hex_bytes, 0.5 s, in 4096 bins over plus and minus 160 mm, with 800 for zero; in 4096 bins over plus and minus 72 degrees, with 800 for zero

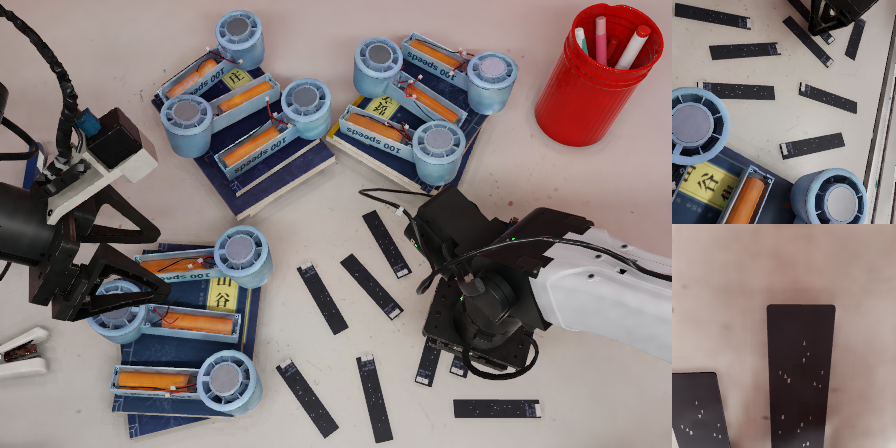R 148 692 193, -2 100 1, 93 3 -36, 31. L -158 516 218, 77 64 1, 34 -39 -86, 75. Camera 711, 1 90 44, 100 -1 0

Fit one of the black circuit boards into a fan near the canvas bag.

7FB80A8897FF7FE801ABD800800800800800800353
